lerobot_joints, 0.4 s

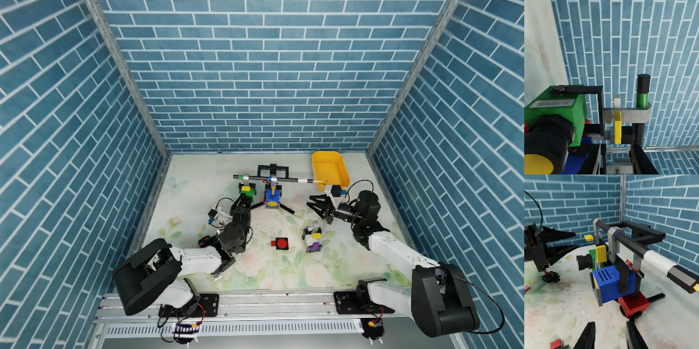R joints 7 67 27 30 -57 -9, 292 -131 210, 44 89 -11, 90 -45 0, 27. L joints -50 80 21 62 -46 -88, 313 118 203, 100 -8 3, -3 1 100, 28. Camera -127 61 877, 64 -2 -77, -2 -100 1
{"right_j1.pos": 6.6, "right_j2.pos": 67.3, "right_j3.pos": 27.0, "right_j4.pos": 30.3, "right_j5.pos": -56.5, "right_j6.pos": -9.1, "right_grip.pos": 29, "left_j1.pos": -50.1, "left_j2.pos": 80.5, "left_j3.pos": 21.3, "left_j4.pos": 61.9, "left_j5.pos": -45.9, "left_j6.pos": -88.3, "left_grip.pos": 31}

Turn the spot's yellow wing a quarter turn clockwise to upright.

{"right_j1.pos": 6.6, "right_j2.pos": 67.3, "right_j3.pos": 27.0, "right_j4.pos": 30.3, "right_j5.pos": -56.5, "right_j6.pos": -9.1, "right_grip.pos": 29, "left_j1.pos": -47.8, "left_j2.pos": 82.9, "left_j3.pos": 23.8, "left_j4.pos": 62.0, "left_j5.pos": -43.1, "left_j6.pos": -88.5, "left_grip.pos": 30}
